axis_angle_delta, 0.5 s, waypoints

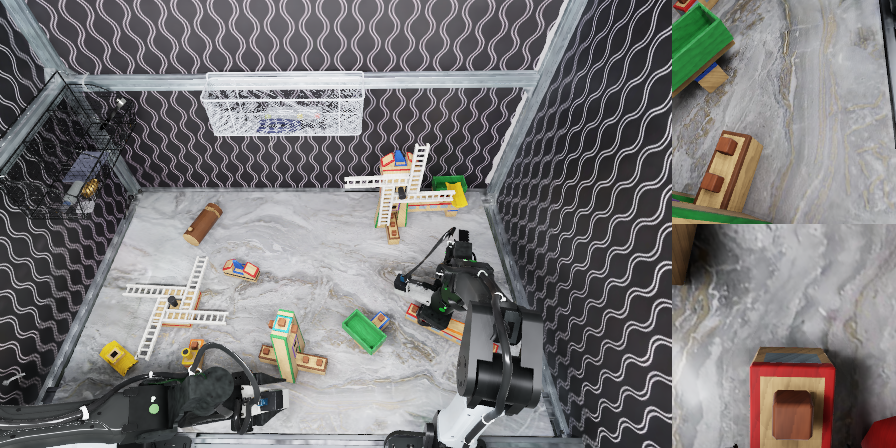R 301 -316 38, 12 23 -97, 88 -48 -1, 46. L 95 16 111, 26 -77 -59, -95 -9 -30, 45. Camera -101 -108 914, 62 1 -79, 1 -100 -1

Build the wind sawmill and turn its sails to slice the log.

right position: 0.2 0.3 -1.5; rotation: -0.50 0.03 -0.87 1.1; gripper: 4.5
left position: 0.0 0.0 0.0; gripper: 4.6
